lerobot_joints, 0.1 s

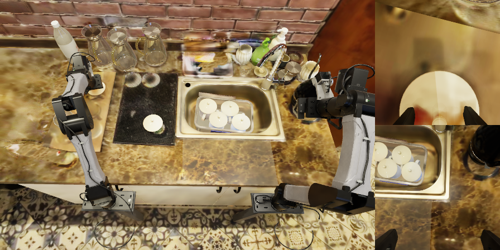R joints -13 76 98 -84 -5 -12, 275 -394 306, 48 0 -88, 1 -100 1, 92. L joints 16 138 114 -35 0 -1, 565 514 37, 49 14 -86, 28 -96 0, 54. Camera -140 47 964, 46 -2 -89, 1 -100 2
{"right_j1.pos": -12.6, "right_j2.pos": 75.9, "right_j3.pos": 98.3, "right_j4.pos": -83.5, "right_j5.pos": -5.1, "right_j6.pos": -12.1, "right_grip.pos": 100, "left_j1.pos": 16.0, "left_j2.pos": 137.5, "left_j3.pos": 114.0, "left_j4.pos": -35.0, "left_j5.pos": 0.3, "left_j6.pos": -0.8, "left_grip.pos": 58}

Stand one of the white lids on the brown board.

{"right_j1.pos": -12.6, "right_j2.pos": 75.9, "right_j3.pos": 98.3, "right_j4.pos": -83.5, "right_j5.pos": -5.1, "right_j6.pos": -12.1, "right_grip.pos": 100, "left_j1.pos": 16.1, "left_j2.pos": 137.6, "left_j3.pos": 114.2, "left_j4.pos": -35.5, "left_j5.pos": 0.4, "left_j6.pos": -0.8, "left_grip.pos": 59}
